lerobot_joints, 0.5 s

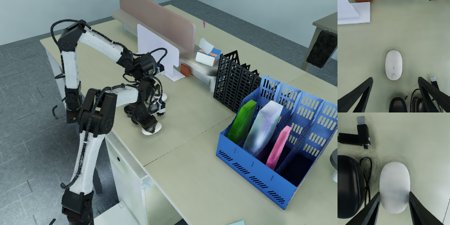R joints 51 130 101 -47 8 28, 325 58 35, 26 9 -96, 38 -93 2, 55. L joints -12 98 61 -24 -14 -25, 402 269 84, 50 15 -85, 29 -96 1, 93. Camera 159 -808 911, 21 71 -67, 96 -29 0
{"right_j1.pos": 51.3, "right_j2.pos": 129.9, "right_j3.pos": 101.2, "right_j4.pos": -47.4, "right_j5.pos": 8.4, "right_j6.pos": 28.3, "right_grip.pos": 58, "left_j1.pos": -11.7, "left_j2.pos": 98.0, "left_j3.pos": 60.7, "left_j4.pos": -23.9, "left_j5.pos": -14.3, "left_j6.pos": -25.2, "left_grip.pos": 99}

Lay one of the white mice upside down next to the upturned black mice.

{"right_j1.pos": 51.0, "right_j2.pos": 129.7, "right_j3.pos": 100.4, "right_j4.pos": -45.8, "right_j5.pos": 8.4, "right_j6.pos": 29.7, "right_grip.pos": 15, "left_j1.pos": -11.6, "left_j2.pos": 98.0, "left_j3.pos": 60.3, "left_j4.pos": -24.2, "left_j5.pos": -14.5, "left_j6.pos": -25.1, "left_grip.pos": 100}
